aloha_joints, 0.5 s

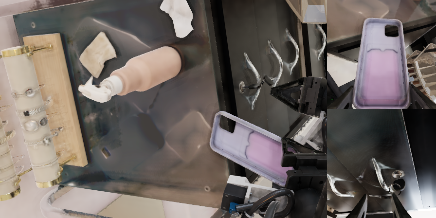R joints 52 125 48 66 -12 -68, 299 200 759, 44 88 -16, 43 -5 90, 33. L joints -41 74 76 -89 -38 -92, 218 179 922, 45 44 -78, 77 -63 8, 78. Camera 421 -149 1543, -6 62 -79, -45 -72 -53
[-0.714, 1.283, 1.319, -1.551, -0.668, -1.599, 0.85, 0.901, 2.176, 0.843, 1.161, -0.203, -1.186, 0.36]

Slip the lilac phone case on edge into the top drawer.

[-0.865, 1.346, 1.453, -1.626, -0.747, -1.845, 0.73, 0.956, 2.219, 0.911, 1.141, -0.052, -1.582, 0.37]
